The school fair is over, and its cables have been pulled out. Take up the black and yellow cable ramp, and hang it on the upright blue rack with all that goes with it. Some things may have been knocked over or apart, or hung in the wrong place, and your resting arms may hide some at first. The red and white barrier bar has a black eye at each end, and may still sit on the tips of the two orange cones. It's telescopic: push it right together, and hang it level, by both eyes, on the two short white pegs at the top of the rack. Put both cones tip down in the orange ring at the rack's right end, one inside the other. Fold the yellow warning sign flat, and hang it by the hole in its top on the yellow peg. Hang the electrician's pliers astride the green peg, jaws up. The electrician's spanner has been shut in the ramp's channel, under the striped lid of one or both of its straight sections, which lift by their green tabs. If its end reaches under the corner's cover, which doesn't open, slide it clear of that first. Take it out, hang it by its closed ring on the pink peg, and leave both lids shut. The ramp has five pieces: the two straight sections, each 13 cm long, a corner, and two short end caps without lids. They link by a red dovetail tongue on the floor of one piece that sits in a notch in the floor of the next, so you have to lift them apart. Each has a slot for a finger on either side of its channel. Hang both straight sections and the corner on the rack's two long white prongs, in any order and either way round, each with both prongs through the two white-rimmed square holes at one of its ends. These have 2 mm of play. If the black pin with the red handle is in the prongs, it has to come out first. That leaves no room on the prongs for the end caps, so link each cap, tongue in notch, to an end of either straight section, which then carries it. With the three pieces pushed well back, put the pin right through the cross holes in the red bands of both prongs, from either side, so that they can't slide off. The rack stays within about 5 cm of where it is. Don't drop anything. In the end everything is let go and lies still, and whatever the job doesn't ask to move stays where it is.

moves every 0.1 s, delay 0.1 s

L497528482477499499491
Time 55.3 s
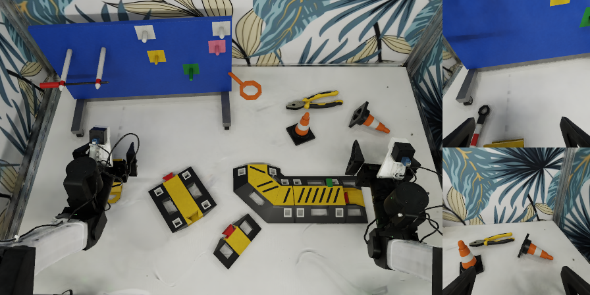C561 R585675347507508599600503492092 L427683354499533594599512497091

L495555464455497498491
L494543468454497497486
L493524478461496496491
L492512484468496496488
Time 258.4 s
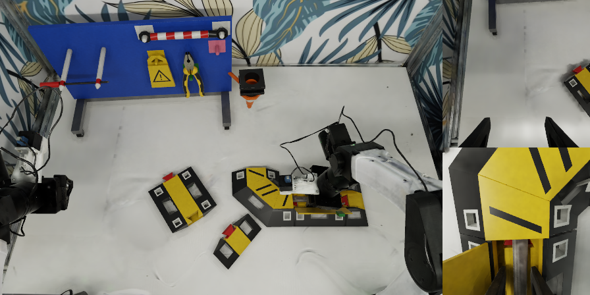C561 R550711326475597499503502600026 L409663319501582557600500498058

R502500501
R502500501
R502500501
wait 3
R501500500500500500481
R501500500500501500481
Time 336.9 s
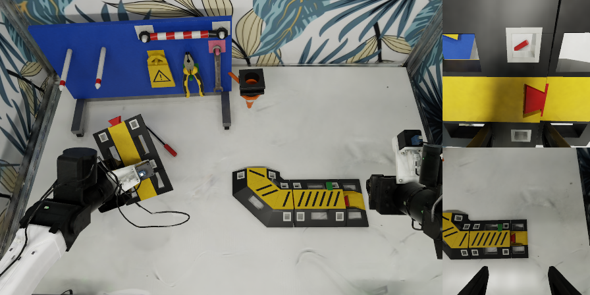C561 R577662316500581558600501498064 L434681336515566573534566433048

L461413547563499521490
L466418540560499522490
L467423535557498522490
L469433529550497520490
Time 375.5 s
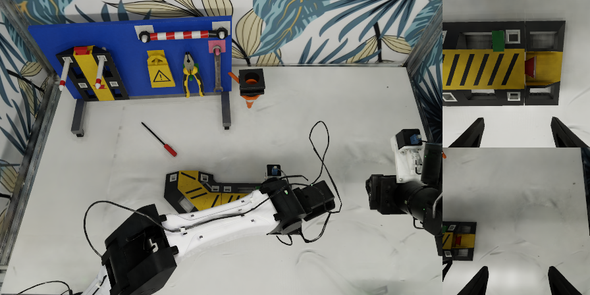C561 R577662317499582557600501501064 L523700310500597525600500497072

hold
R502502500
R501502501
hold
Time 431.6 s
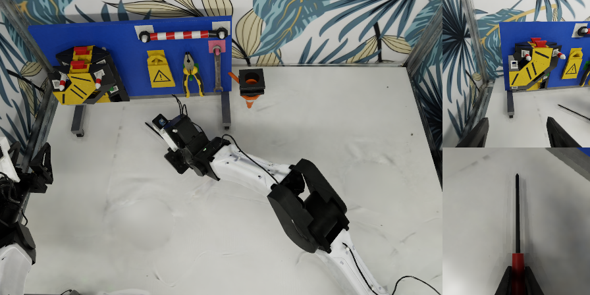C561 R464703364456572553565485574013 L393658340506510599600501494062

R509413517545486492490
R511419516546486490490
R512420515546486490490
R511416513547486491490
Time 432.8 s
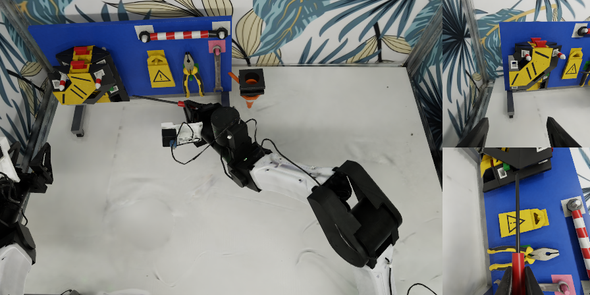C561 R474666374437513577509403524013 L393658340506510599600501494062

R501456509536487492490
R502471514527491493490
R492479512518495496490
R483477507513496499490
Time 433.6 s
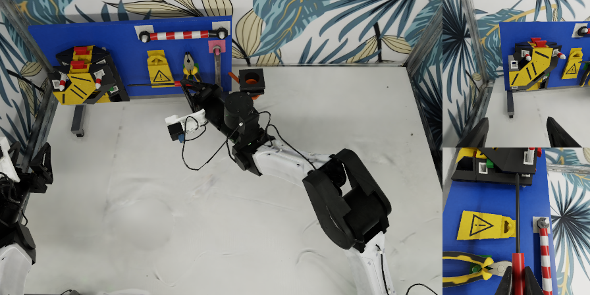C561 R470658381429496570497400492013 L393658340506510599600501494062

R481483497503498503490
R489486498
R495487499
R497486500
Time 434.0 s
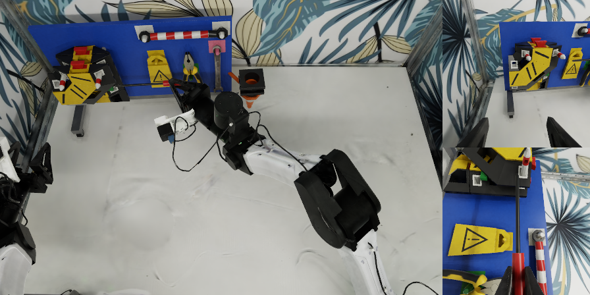C561 R465657381428495569498400491013 L393658340506510599600501494062

R497486500
R497486500
R497488500
R498492499
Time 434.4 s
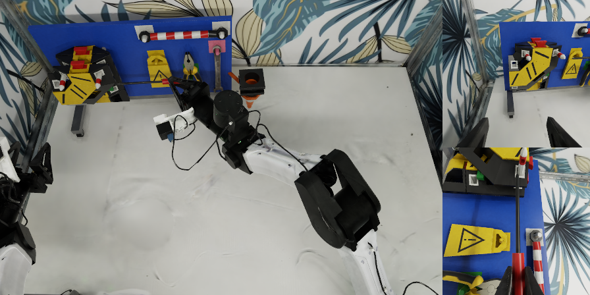C561 R465655381428493569499401489013 L393658340506510599600501494062

R499496499
hold
hold
R501498500
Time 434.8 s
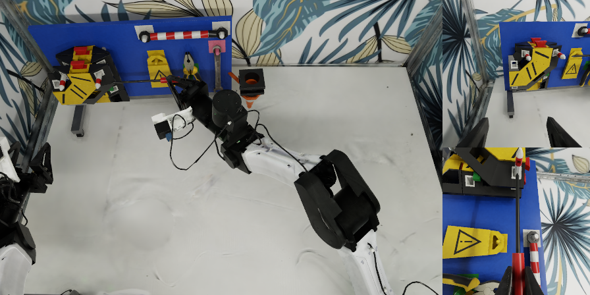C561 R464655381428493569499401490013 L393658340506510599600501494062

R501498500
R500498500
R500498500
R500498500
R500498500
R500498500
R500498500
R497499500
R493501500499500499490
R491501500
R489505499
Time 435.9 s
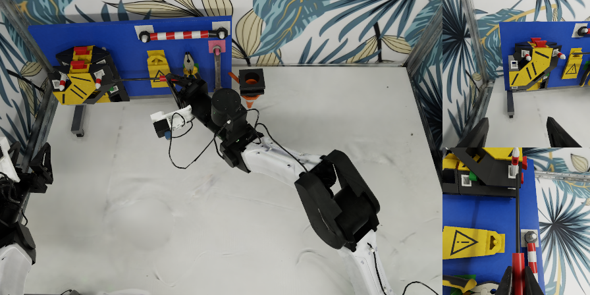C561 R463652381428492569500401489013 L393658340506510599600501494062

R491510499
R491513500498499499490
R491513501
R491511501
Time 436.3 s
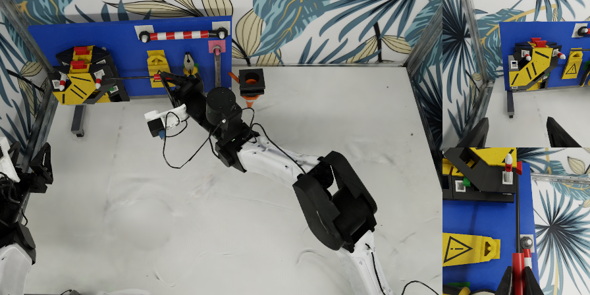C561 R461652381428492569501401489013 L393658340506510599600501494062

R493509500
R496509500
R497510501
R499511501
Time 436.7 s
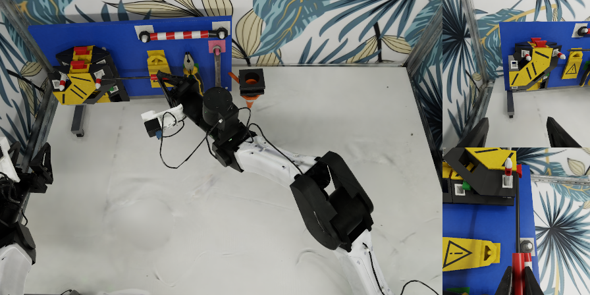C561 R459651380427492568501401489013 L393658340506510599600501494062

R499510501
R499507501
R500504500
hold
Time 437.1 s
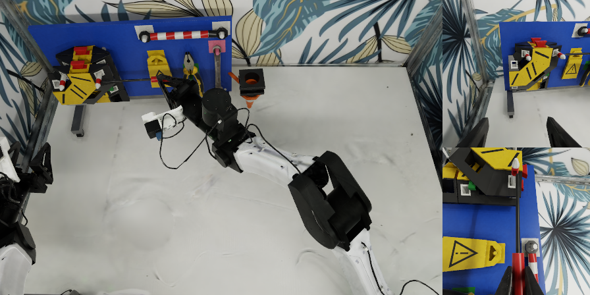C561 R459654381427493568500400490013 L393658340506510599600501494062

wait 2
R499500500500499500490
R498501499
R498501499
R498501499
R498501499
R498500499
R498499499
R498499499
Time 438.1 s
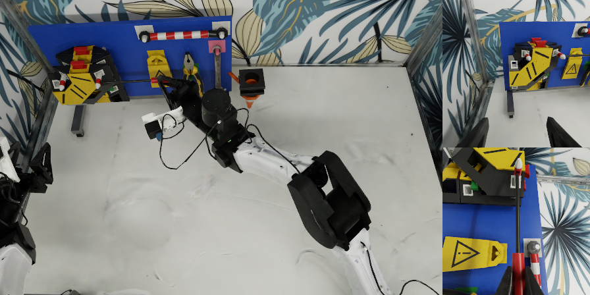C561 R459655381427494568500400491013 L393658340506510599600501494062

R499498499
R499498499
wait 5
R499500501
hold
R498500501
R497502500
R496504500
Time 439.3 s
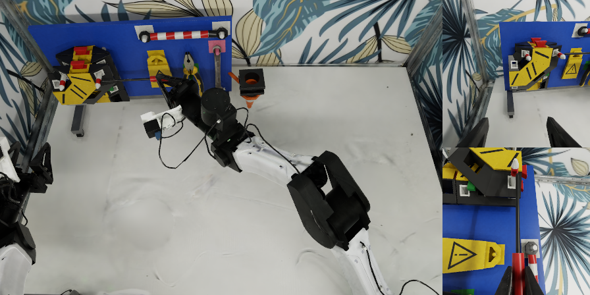C561 R458653381427493568501401490013 L393658340506510599600501494062

R496504500
R496504500
R496505500
R495506500
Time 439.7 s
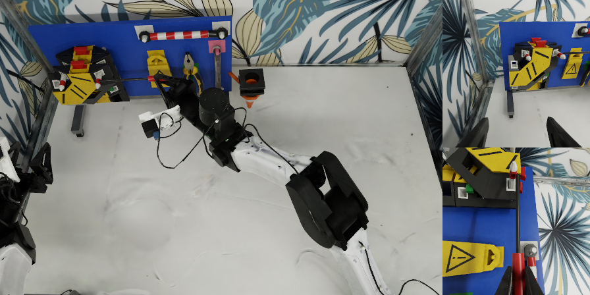C561 R457653381427492568501401489013 L393658340506510599600501494062

R494506500
R494507500
R494507500
R495506500
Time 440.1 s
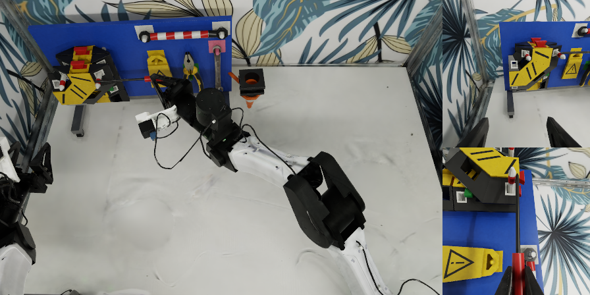C561 R455653380426491567502401489013 L393658340506510599600501494062

R495506501
R497506502
R499506502
R501506503
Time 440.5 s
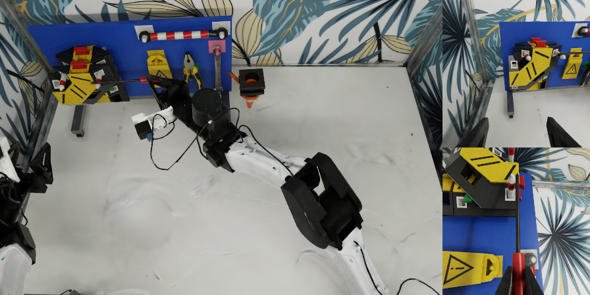C561 R453653380426492566502401490013 L393658340506510599600501494062

R502506503
R502506503
R502506503
R502506503
R502506503
R501506502
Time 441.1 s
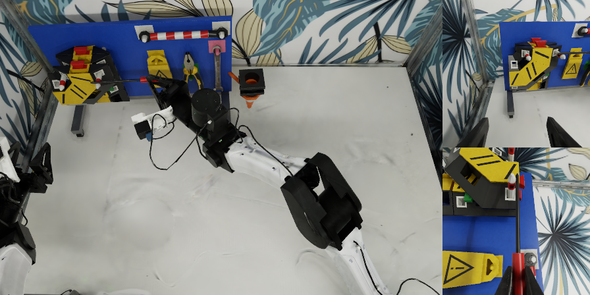C561 R453653380426492567502401490013 L393658340506510599600501494062

R501506502
R501505501
R501506501
R500505501
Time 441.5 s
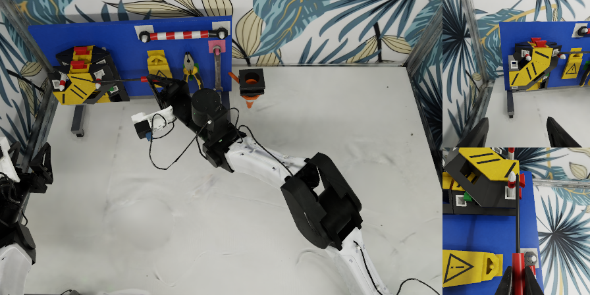C561 R454653380427492568501401490013 L393658340506510599600501494062

R500505501
R500505501
R500505500
R500505500
R500505501
R500505501
R500505500
R500504500
R500504501
R503503502
R506502503
R508499502500499499490
R508495500501498500490
R513497501
R518498500
R520498500
R519498500
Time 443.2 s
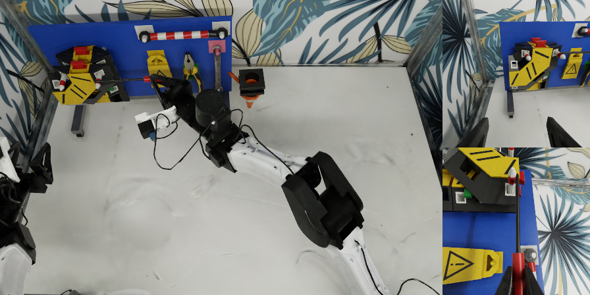C561 R457653381427490567503401488013 L393658340506510599600501494062

R515497499
R511494496
R507478493503498504490
R506468493505498506490
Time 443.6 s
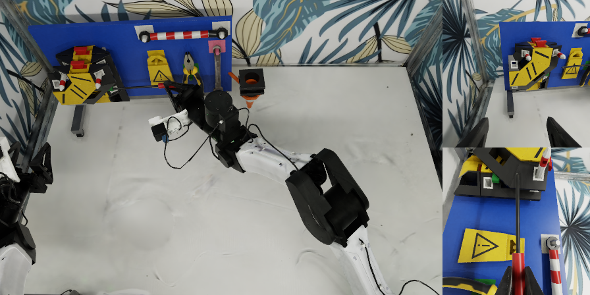C561 R462664383428501570494400496013 L393658340506510599600501494062

R506465493506497507490
R505461493507497508490
R503458492507497508490
R502456492508497509490
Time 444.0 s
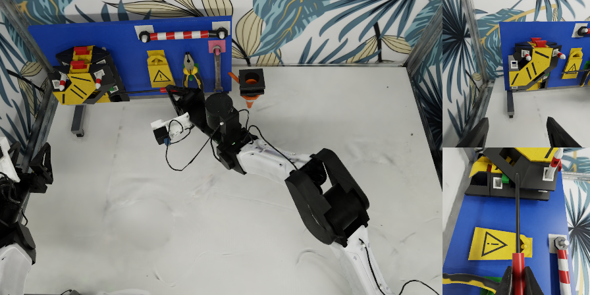C561 R462666383428504570492400497013 L393658340506510599600501494062

R502455492508497509490
R502455492508497509490
R502455492508497509490
R502455493508497509490
R502457494508498508490
R502468497506499507490
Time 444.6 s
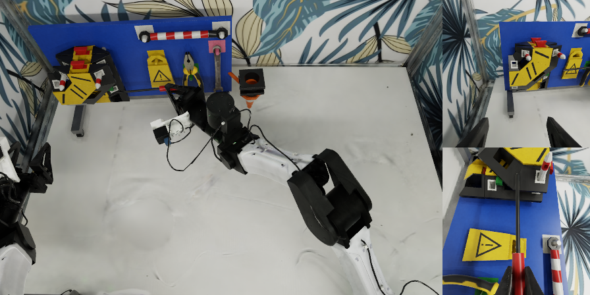C561 R462659381427498568496400493013 L393658340506510599600501494062

R501485499503500504490
hold
R500507502
R500508502
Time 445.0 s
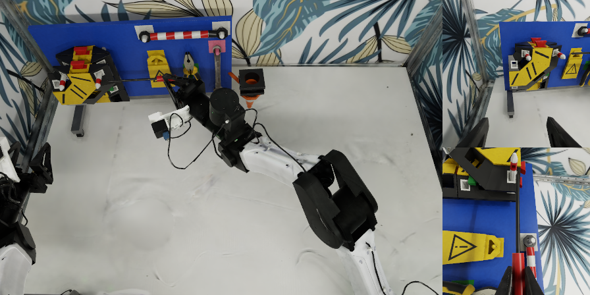C561 R463653381427492567501401489013 L393658340506510599600501494062

R500508502
R500508502
R500508502
R500507502
R500507502
R499507501
R499507501
R496507500
R493508499498500499490
R491507499
R491506500
R491503501
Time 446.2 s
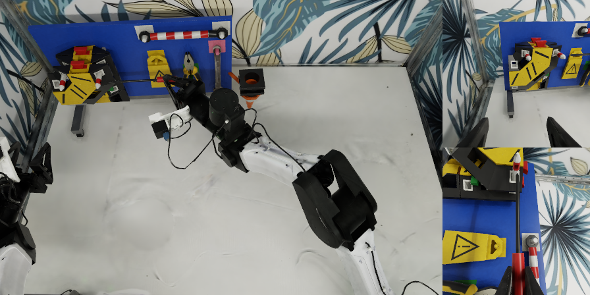C561 R462655381427493568500400490013 L393658340506510599600501494062

R490499500
R488497498
R487496497500499501490
R489498498
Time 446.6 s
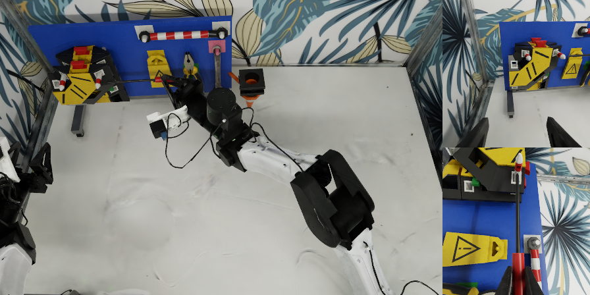C561 R461654381427493568500401490013 L393658340506510599600501494062

R492500499
R494501499
R494501499
R495501499
R494500499
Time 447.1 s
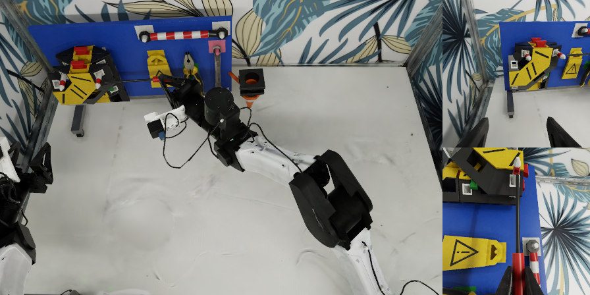C561 R460654381426493567500400490013 L393658340506510599600501494062

R495500499
R496500499
hold
hold
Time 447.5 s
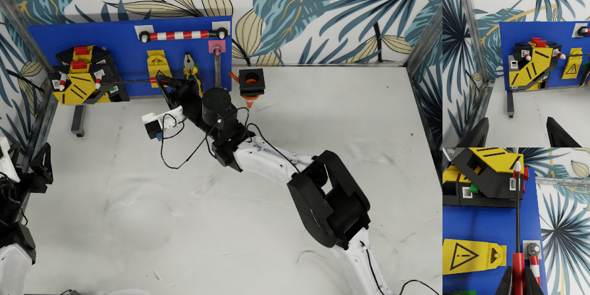C561 R458654381426493567500400490013 L393658340506510599600501494062

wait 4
R499500499
R498501499
R497501499
R497502500
R497501499
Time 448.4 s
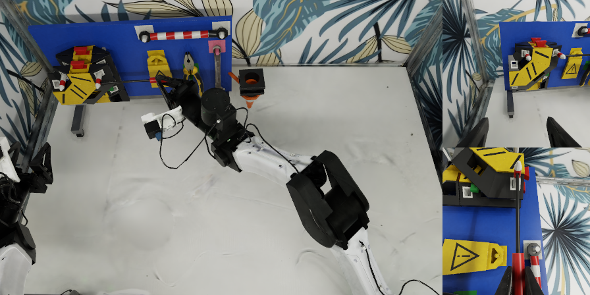C561 R458655381426493567500400490013 L393658340506510599600501494062

R497500499
R496499499
R495499499
R496499498
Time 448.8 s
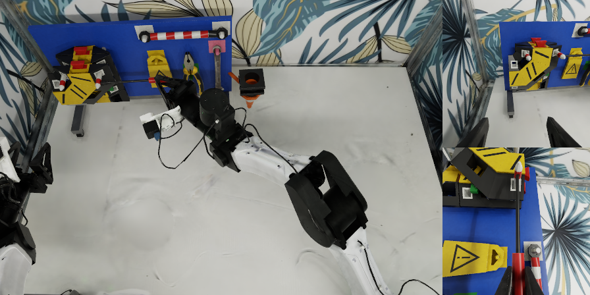C561 R457655381426493567501400490013 L393658340506510599600501494062

R498500498
R499500498
R499500498
R499500498
R499500498
R499500498
R499500498
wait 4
R497501499
R496502500
R494501500500501499490
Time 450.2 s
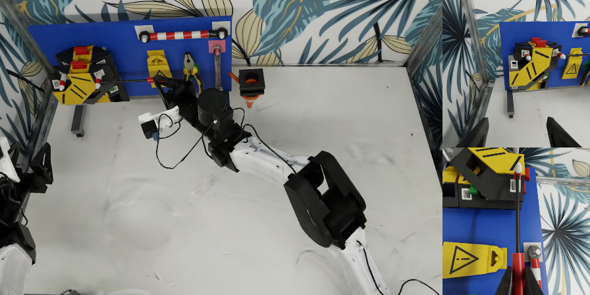C561 R457655381427493568500400491013 L393658340506510599600501494062

R492501500
R489502500
R489503501
R488503501
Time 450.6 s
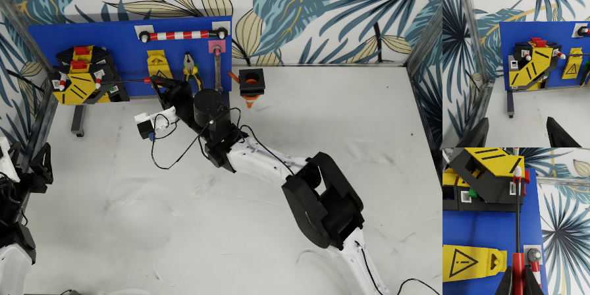C561 R454654381427494568500400491013 L393658340506510599600501494062

R487503501
R487502501
R487502501
R487502500
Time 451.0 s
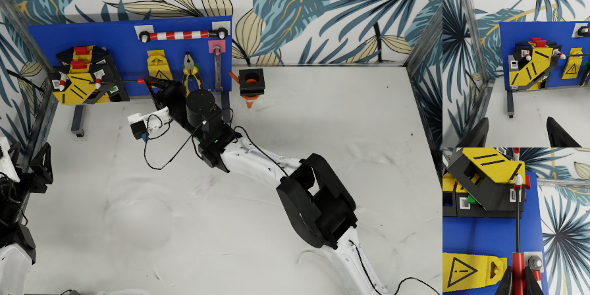C561 R450655381427494568500400491013 L393658340506510599600501494062

R487502500
R488502500
R489502500
R489502500
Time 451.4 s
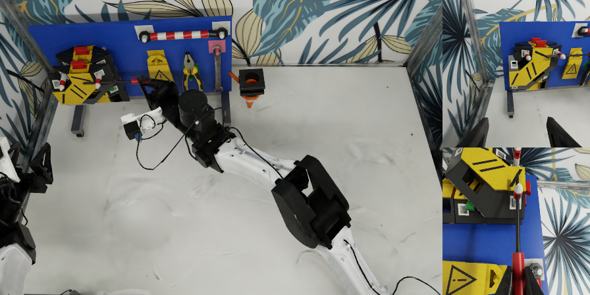C561 R447654380427494569500400491013 L393658340506510599600501494062

R489502500
R488502500
R489502500
R489502500
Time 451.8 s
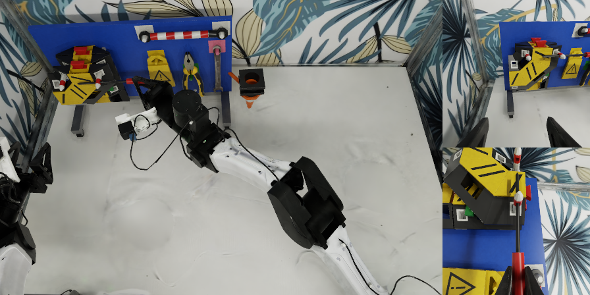C561 R444654380427494569500400491013 L393658340506510599600501494062

R490501500
R491501500
R492501500
R493502500
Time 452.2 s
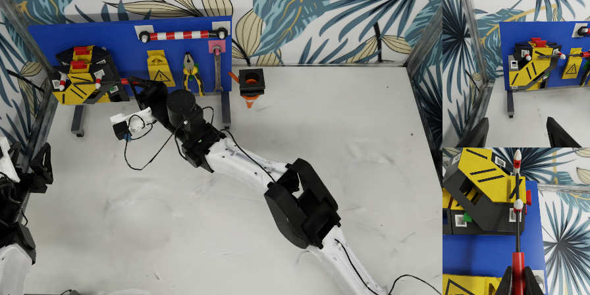C561 R442654380427494569500400491013 L393658340506510599600501494062

R493502500
R493502500
R494502500
R494502500
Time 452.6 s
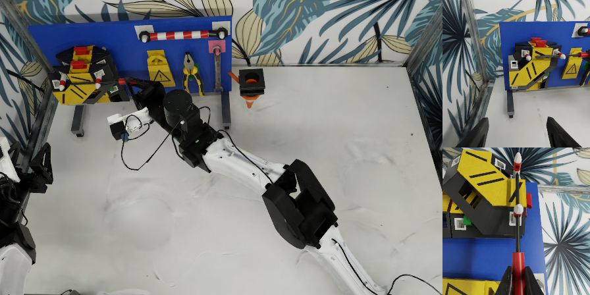C561 R440654380427494569500400491013 L393658340506510599600501494062

R494501500
R493501500501499501490
R493500499
R495500499
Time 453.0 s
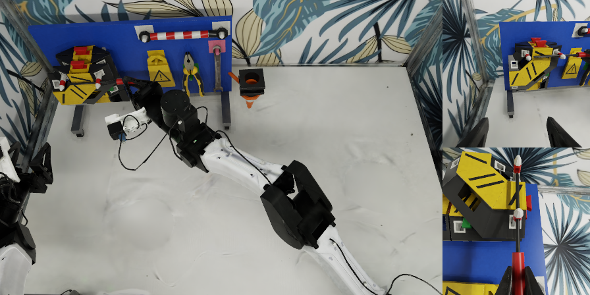C561 R439654380427494568500400491013 L393658340506510599600501494062

R497500500
R497500500
R497500499
R497500500
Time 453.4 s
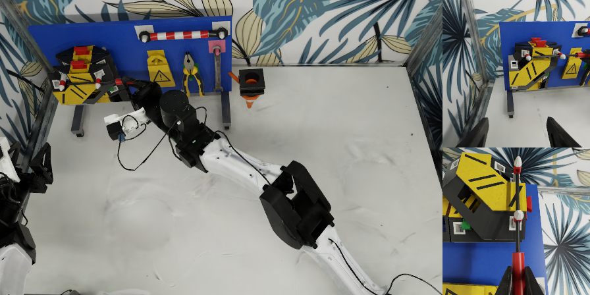C561 R438654380427494568500400491013 L393658340506510599600501494062

R498500500
hold
hold
hold
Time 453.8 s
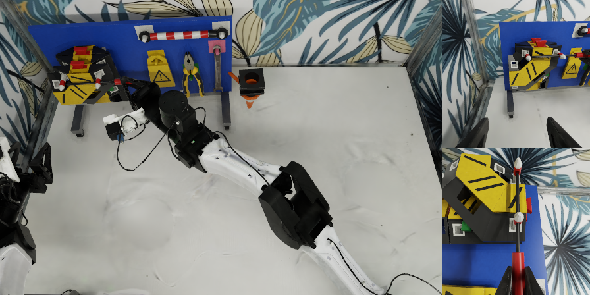C561 R438654380427493568501400491013 L393658340506510599600501494062

hold
R499500500
R498501500
R497501500
R497502500
R497501500
R497501500
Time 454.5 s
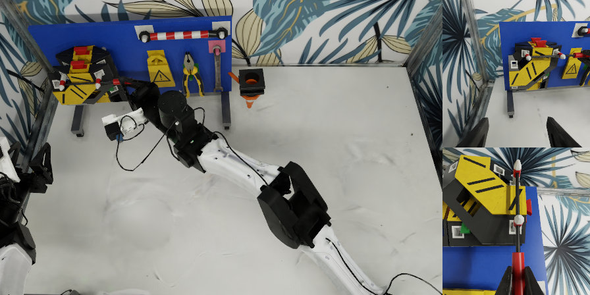C561 R437655380427492568501401490013 L393658340506510599600501494062

R496501499
R496500499
R497501499
R498501499
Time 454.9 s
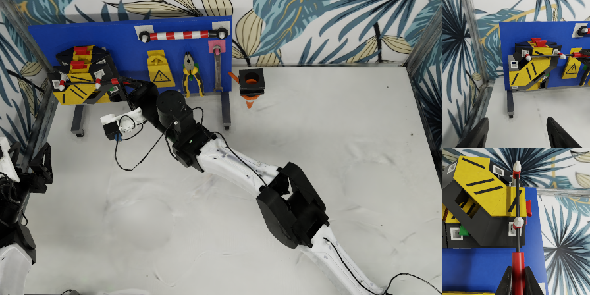C561 R436654380427492568501401490013 L393658340506510599600501494062

R498501499
R499501499
R499500498
hold
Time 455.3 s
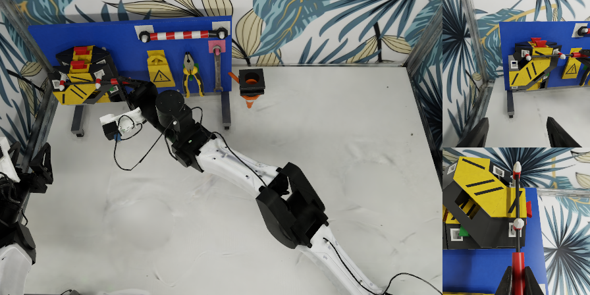C561 R436654380427492568501400490013 L393658340506510599600501494062

hold
hold
hold
hold
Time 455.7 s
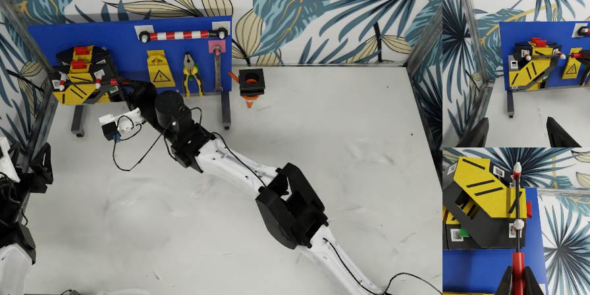C561 R436655380427493568501400490013 L393658340506510599600501494062

R499501500
R498502500
R497502500
R496501500
R495501500
R495501500
R496502500
R496502500
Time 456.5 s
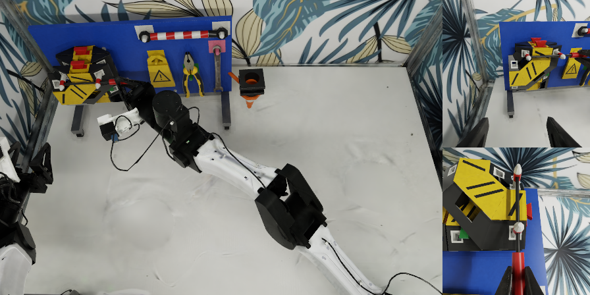C561 R435654380427493568500400491013 L393658340506510599600501494062

R496502500
R495501500
R495501500
R495501500
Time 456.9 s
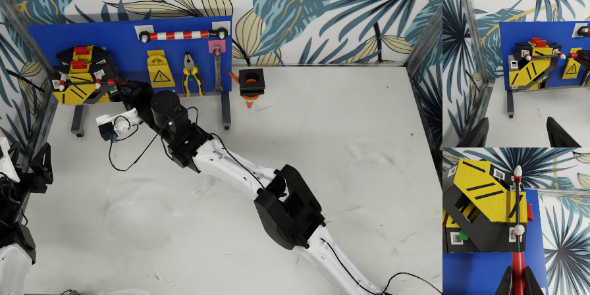C561 R434654380427493568500400491013 L393658340506510599600501494062

R496501500
R496501500
R496501500
R496501500
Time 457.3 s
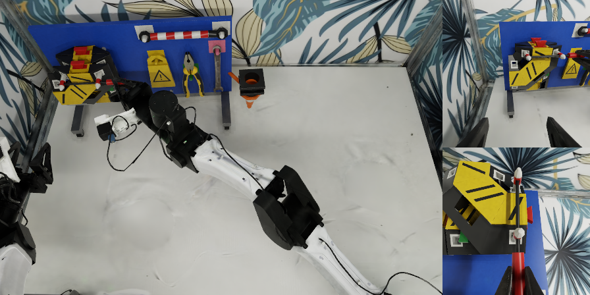C561 R433654380427493568500400491013 L393658340506510599600501494062

R496501500
R496501500
R496501500
R496501500
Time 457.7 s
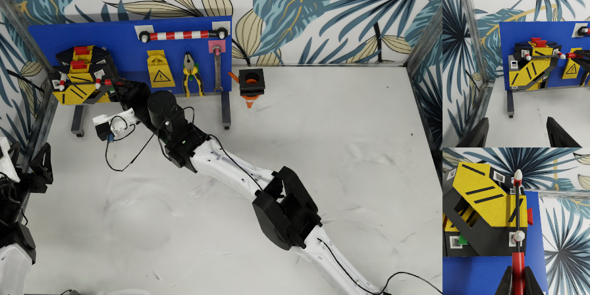C561 R432654380427493568500400491013 L393658340506510599600501494062

R496501500
R496501500
R496501500
R496501500
